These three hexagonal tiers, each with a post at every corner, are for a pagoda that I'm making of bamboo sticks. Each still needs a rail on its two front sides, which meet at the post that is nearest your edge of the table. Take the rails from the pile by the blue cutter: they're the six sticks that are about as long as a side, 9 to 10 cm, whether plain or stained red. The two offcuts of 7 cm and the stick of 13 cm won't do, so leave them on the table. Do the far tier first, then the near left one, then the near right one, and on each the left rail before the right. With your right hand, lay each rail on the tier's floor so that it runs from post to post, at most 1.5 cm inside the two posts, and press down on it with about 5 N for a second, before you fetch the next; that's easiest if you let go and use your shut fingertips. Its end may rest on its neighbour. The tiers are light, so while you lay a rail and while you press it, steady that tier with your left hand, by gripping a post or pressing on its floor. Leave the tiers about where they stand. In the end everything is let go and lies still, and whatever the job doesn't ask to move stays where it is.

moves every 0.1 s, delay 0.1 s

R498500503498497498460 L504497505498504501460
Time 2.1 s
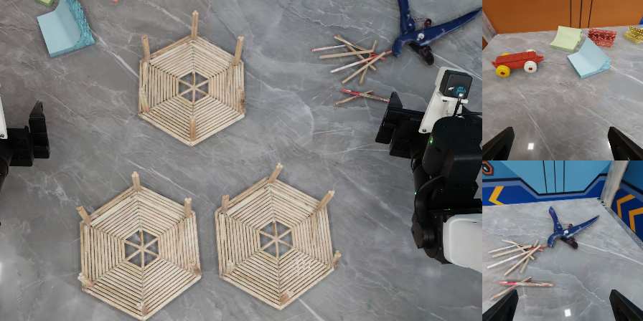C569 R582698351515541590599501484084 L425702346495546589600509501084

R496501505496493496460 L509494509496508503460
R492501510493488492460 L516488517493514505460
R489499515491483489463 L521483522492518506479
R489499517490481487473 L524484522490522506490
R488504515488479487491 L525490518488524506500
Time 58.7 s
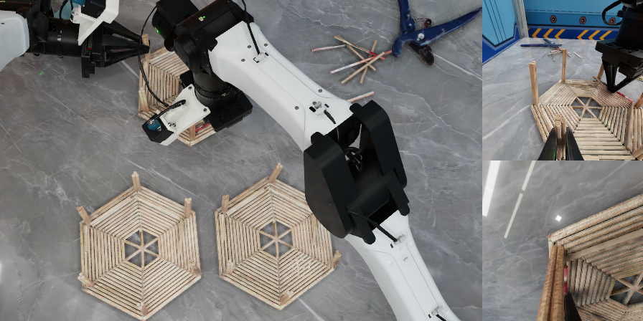C569 R501717349504600501447502585004 L475706375598518502502500400009

R489478504504501508500
R489478504504501507500
R490478505504501507500
R491479506504501507500
R493479507505501505500
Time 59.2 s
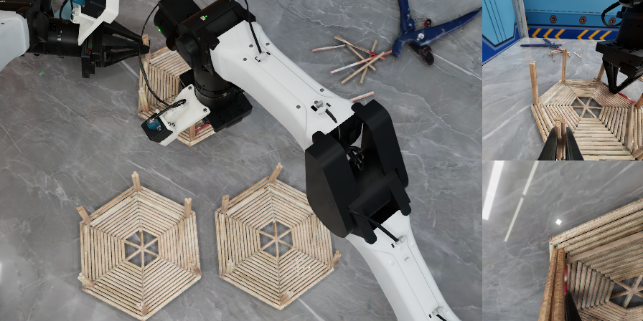C569 R499717348501600498447502585004 L475706375598518502502500400009

R495481508506501504500
R497486508506501502500
R498493508505500501500
R499500507503500500500
R500505506
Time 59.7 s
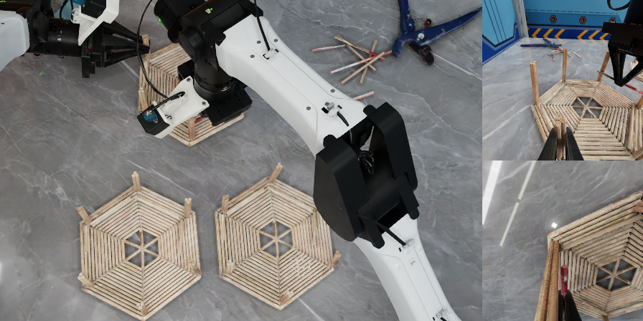C569 R498711349497600502448497585004 L475706375598518502502500400009

R500505505
R500505504
R501505503
R501504502
R501505501
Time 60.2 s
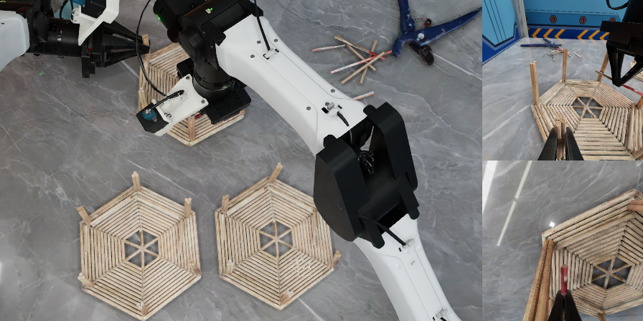C569 R498711350497600504448495585004 L475706375598518502502500400009

R500505500
R500504500
R500504500
R500504499
R500503499
hold
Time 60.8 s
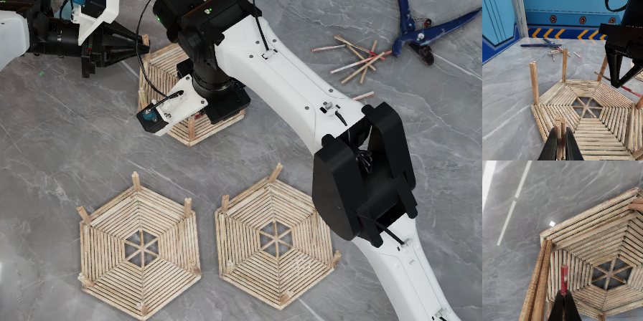C569 R498712350497600503448496585004 L475706375598518502502500400009

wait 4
R500501497499501499500
R500504496499502499500
R501506495498502498500
R501508495498502498500
R501507495
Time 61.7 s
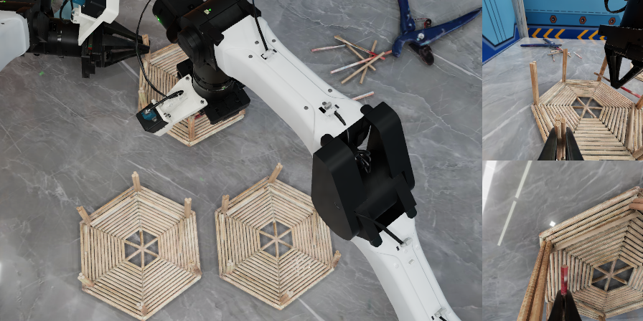C569 R498712350497600503448496586004 L475706375598518502502500400009

R501505495
R501503496
R501503496
R501503496
R501503496
R501503497
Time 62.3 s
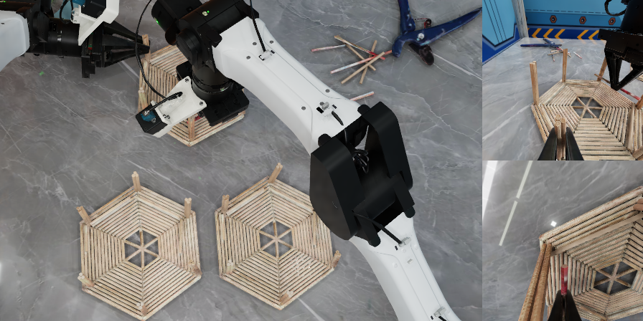C569 R498713350498600503449497586004 L475706375598518502502500400009

R502503497
R502502498
R501501499
hold
R500498501
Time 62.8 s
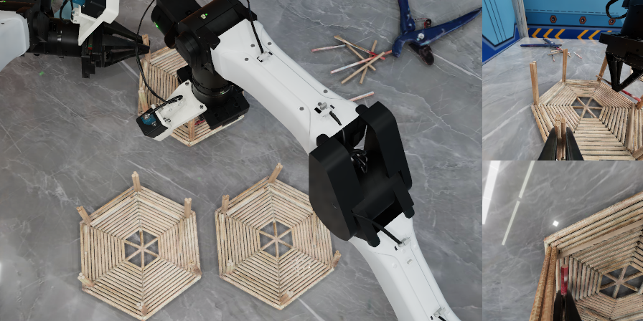C569 R498714349499600501449499586004 L475706375598518502502500400009

R499498501
R499498501
R499499501
R499499501
R499499501
R499499501
R499499501
R500502501
R500504500500500500500
R501507500499500499500
R501510500
R501511499
R501510499499500499500
R501507500
R500507500
R500506500
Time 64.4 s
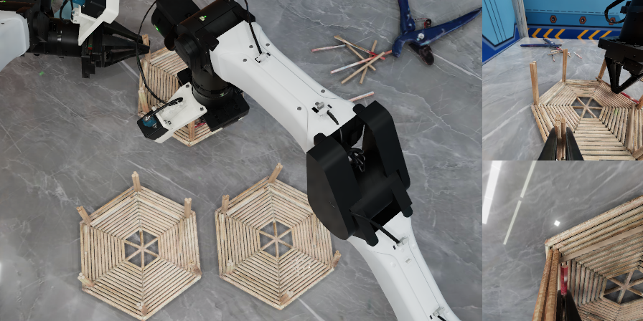C569 R498716349500600500449500586004 L475706375598518502502500400009

R500505500
R500504500500500500514
R500503500500500500510
R500503500
R500503500
